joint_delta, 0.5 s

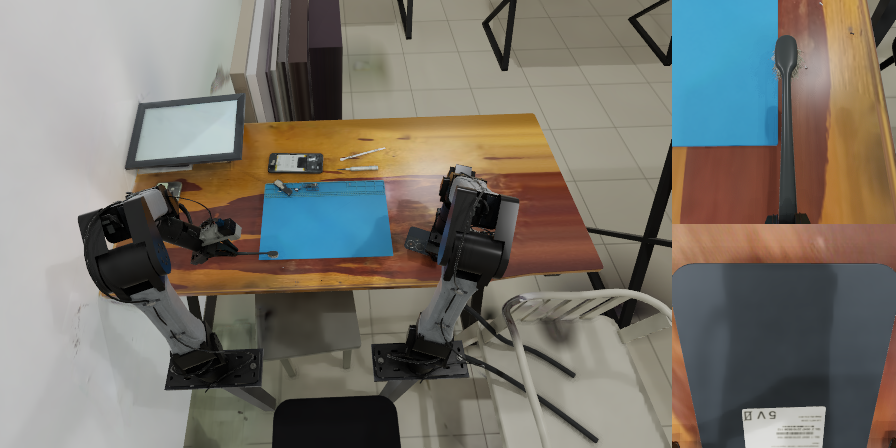R joints -18 105 62 -47 2 95, 291 -330 16, -1 -3 -100, -92 39 0, 91. L joints 19 105 61 -65 41 117, 267 206 64, -1 -70 -71, -100 1 0, 9. Camera -168 -43 890, 52 -1 -85, -4 -100 -1

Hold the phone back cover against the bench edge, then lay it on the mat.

R497512497508496502501 L500500500500500500493
